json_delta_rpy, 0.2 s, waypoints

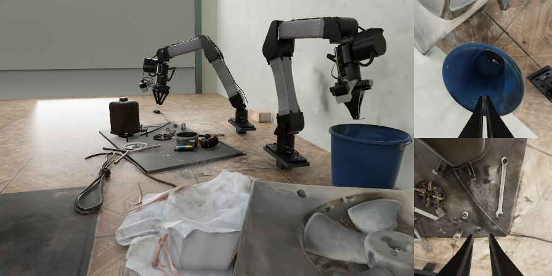R 399 -412 143, 16 5 -99, 32 -95 0, 28. L -92 482 231, -13 25 -96, 64 -72 -27, 6. Camera 506 1255 410, -20 -94 -27, -98 21 0

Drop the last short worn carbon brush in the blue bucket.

{"right": {"grip": 0.31}, "left": {"position": {"x": -9.7, "y": 19.4, "z": 5.0}, "rotation": {"roll": 4.5, "pitch": 0.8, "yaw": 0.5}, "grip": 0.02}}
